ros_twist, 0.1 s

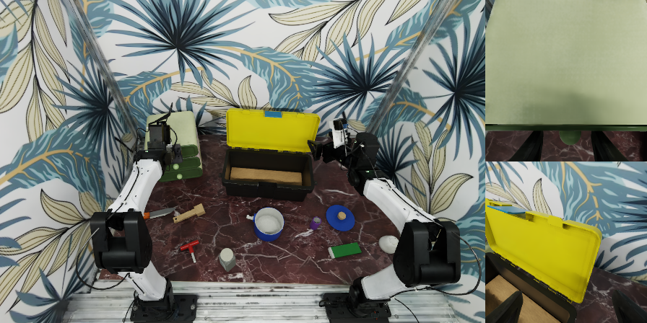R 486 -229 277, 88 41 -25, 43 -91 0, 89. L 476 326 208, 68 12 -73, 18 -98 0, 46. Camera -102 68 904, 61 -2 -79, -1 -100 1

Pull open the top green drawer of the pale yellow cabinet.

right_twist: {linear: {x: 0.000, y: 0.000, z: 0.000}, angular: {x: 0.00, y: 0.00, z: 0.00}}
right_gripper: {position: 0.089}
left_twist: {linear: {x: -0.001, y: 0.000, z: 0.005}, angular: {x: -0.01, y: -0.03, z: 0.05}}
left_gripper: {position: 0.046}
